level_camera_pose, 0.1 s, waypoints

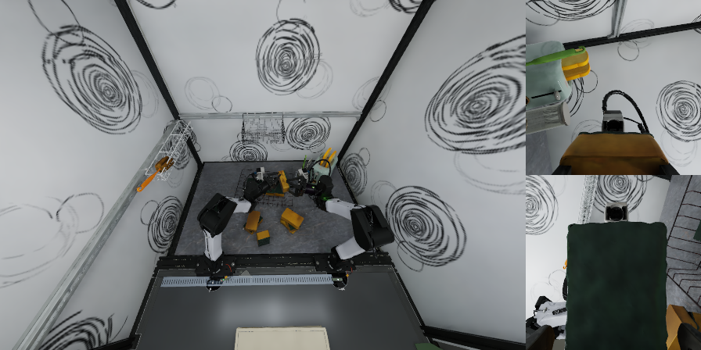R 135 647 466, -97 1 24, 7 97 22, 92. L 93 638 520, 81 -19 55, -7 -97 -24, 53. Camera 889, 0 77 64, 100 0 0
R534662367403501524507597522092 L523660380581481555493403476053

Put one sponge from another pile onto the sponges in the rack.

R532661368403499526505597522092 L523660380581481555493403477019
